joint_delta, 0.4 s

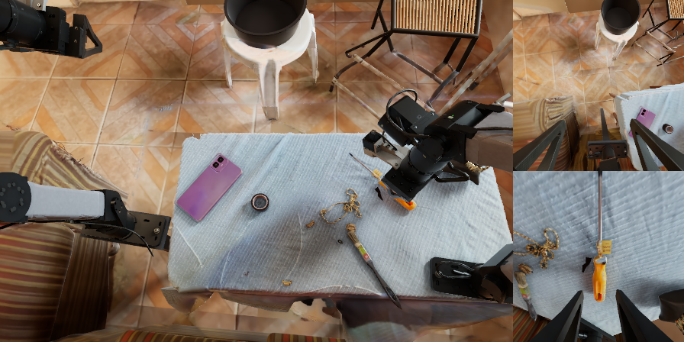R joints 46 88 56 -58 1 -6, 171 -221 54, -1 -2 -100, 79 -62 0, 46. L joints 11 77 99 -85 7 12, 276 436 304, 47 -3 -88, -4 -100 1, 92. Camera -84 -1 715, 35 14 -93, 16 -98 -9

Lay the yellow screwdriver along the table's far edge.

R502522468556500509501
